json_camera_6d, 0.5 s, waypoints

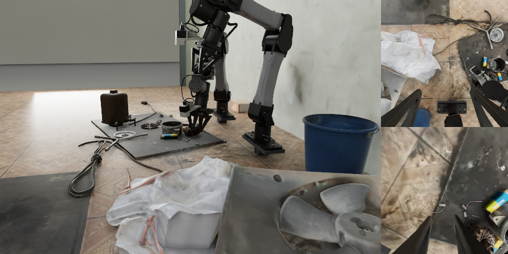R 26 5 1229, -15 99 7, -77 -17 61, 42. L 24 -192 971, -41 90 15, -22 -26 94, 92. Camera 410, 0 -96 -27
{"right": {"position": [0.026, 0.005, 1.229], "rotation": [-0.617, -0.037, -0.786, -0.772, -0.166, 0.614], "gripper": 0.042}, "left": {"position": [0.024, -0.192, 0.971], "rotation": [-0.886, -0.352, -0.301, -0.217, -0.259, 0.941], "gripper": 0.092}}

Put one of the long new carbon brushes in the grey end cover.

{"right": {"position": [0.027, 0.031, 1.237], "rotation": [-0.624, -0.026, -0.781, -0.767, -0.175, 0.618], "gripper": 0.042}, "left": {"position": [0.024, -0.192, 0.971], "rotation": [-0.886, -0.353, -0.301, -0.217, -0.259, 0.941], "gripper": 0.092}}
